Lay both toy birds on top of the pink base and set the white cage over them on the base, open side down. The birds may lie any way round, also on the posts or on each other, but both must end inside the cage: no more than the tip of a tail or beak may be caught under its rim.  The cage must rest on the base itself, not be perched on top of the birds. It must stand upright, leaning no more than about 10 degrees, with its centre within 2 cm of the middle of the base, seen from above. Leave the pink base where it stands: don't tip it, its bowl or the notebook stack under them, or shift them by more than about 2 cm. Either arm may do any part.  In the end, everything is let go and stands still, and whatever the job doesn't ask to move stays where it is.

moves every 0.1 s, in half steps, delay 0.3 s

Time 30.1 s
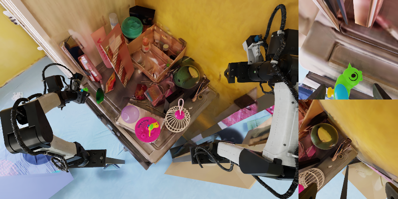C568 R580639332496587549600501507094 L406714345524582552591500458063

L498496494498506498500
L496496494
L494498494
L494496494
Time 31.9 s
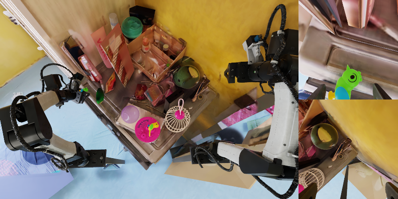C568 R580639332496587549600501507094 L407714345527582550588500452063

L496498500
L498498500
L496498500
L496498500
L496496500500500500494
L496498500500500500494
L496498500500500500488
L496498500500500500488
L496498500500500500488
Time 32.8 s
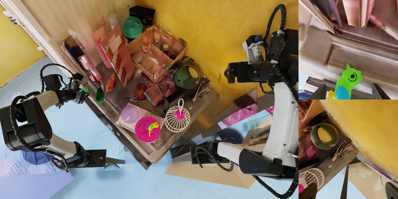C568 R580639332496587549600501507094 L407714345528582550588500452059

L496498500500500500488
L498498500500500500488
L498498500500500500488
L498498502500500500494
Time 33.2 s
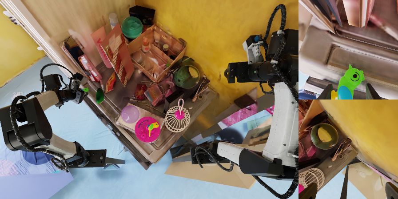C568 R580639332496587549600501507094 L407714345528582550588500452042

L500498500500500500494
L500498502500500500494
L498498502500500500504
hold
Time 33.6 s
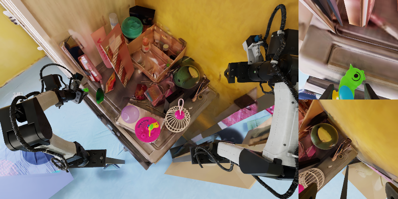C568 R580639332496587549600501507094 L407714345528582550588499452040

hold
L498462490
L499426478
L512392462
L528370455504504500500
L547372442
L563386429496506498500
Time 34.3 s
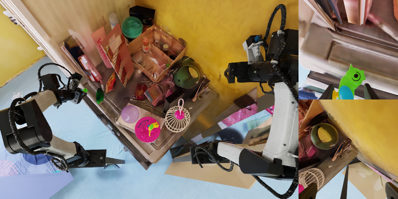C568 R580639332496587549600501507094 L406707343527583549588499453040

L580400420492506496500
L592410418490504496500
L587432426490500496500
L579454434490496498500
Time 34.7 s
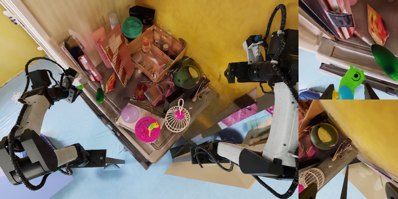C568 R580639332496587549600501507094 L411689337527580553587503451040

L571470439490492500500
L542482458492488502500
L540486464494486504500
L546488466496486504500
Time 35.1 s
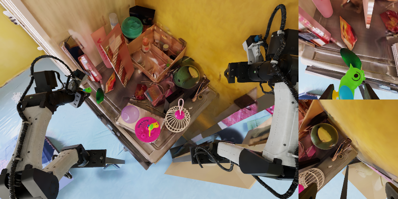C568 R580639332496587549600501507094 L426677327533580550583500445040

L564486463500488504500
L541488472502488502500
L535492476502484502500
L539496474500482504500
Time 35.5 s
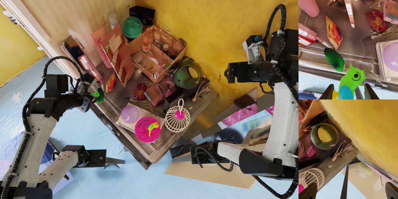C568 R580639332496587549600501507094 L437674321534582546582499443040

L560494467500486504500
L537492478502484502500
L531488483506478502500
L539482484508478500500
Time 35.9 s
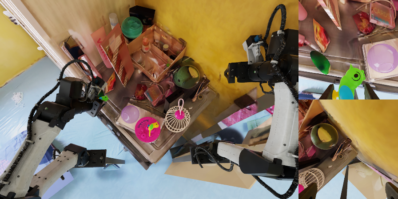C568 R580639332496587549600501507094 L450673314535583544580498440040

L559478477510484500500
L539476490510482498500
L536476498510478498500
L544478494510480498500
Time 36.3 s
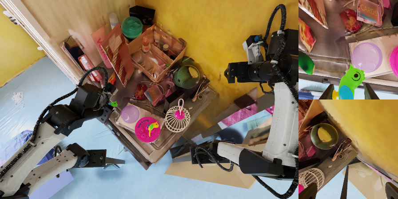C568 R580639332496587549600501507094 L458674308534584542580498440040

L565476483510484498500
L544478492510484498500
L542476496510480496500
L548474494510480496500
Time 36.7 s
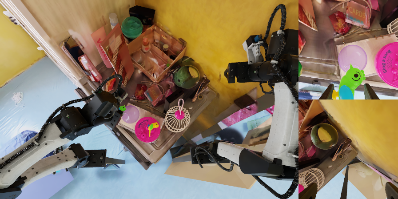C568 R580639332496587549600501507094 L469672303533585542579499439040

L567472483512484497500
L547478490510486496500
L542478492512484497500
L548476490512484495500
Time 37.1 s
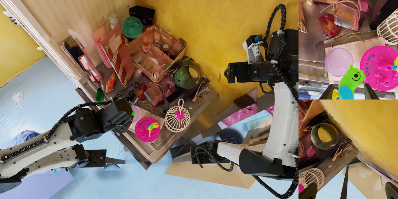C568 R580639332496587549600501507094 L478671299532585542580499440040

L563474485512486495500
L551478488510488494500
L536488496510486496500
L528494497512486497500
